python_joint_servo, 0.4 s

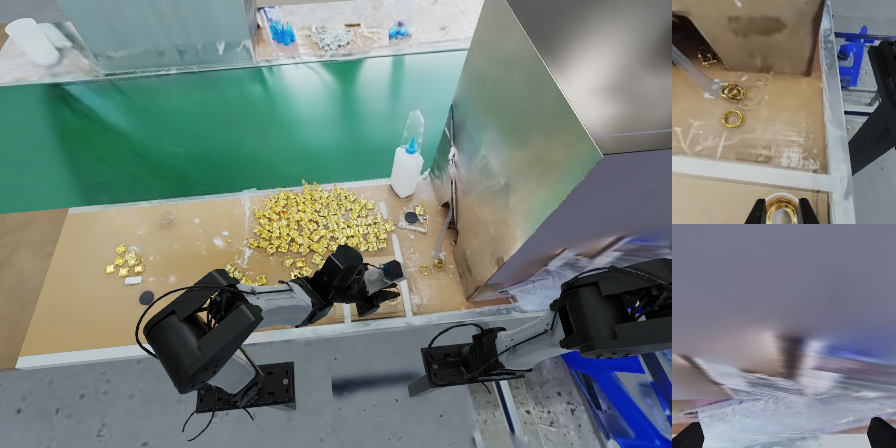R joints -98 94 80 -86 -56 -104, 105 -531 224, 84 -2 -55, 0 -100 3, 95. L joints -53 89 28 26 27 17, 161 -94 73, 7 -86 -51, -100 -9 1, 20. Camera -93 47 840, 50 -3 -87, -10 -100 -2
right.servo_j([-1.703, 1.642, 1.404, -1.496, -0.978, -1.808])
right.gripper.move(0.095)
left.servo_j([-0.928, 1.561, 0.489, 0.462, 0.473, 0.296])
left.gripper.move(0.020)

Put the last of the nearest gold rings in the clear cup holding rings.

left.servo_j([-0.933, 1.570, 0.487, 0.470, 0.468, 0.290])
left.gripper.move(0.018)
